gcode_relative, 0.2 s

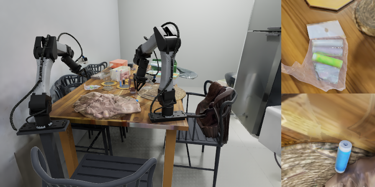R 248 -179 92, -4 26 -96, -97 -22 -2, 34. L 523 207 126, 36 -48 -80, -79 -62 1, 93. Camera -727 -57 451, 92 -14 -37, -15 -99 0

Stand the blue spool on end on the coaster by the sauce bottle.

T1 G91 G1 X-5.1 Y-4.1 Z-1.1 A1.4 B0.8 C-1.1 S33.7
T2 G91 G1 X0.0 Y0.0 Z0.0 A0.0 B0.0 C0.0 S93.2
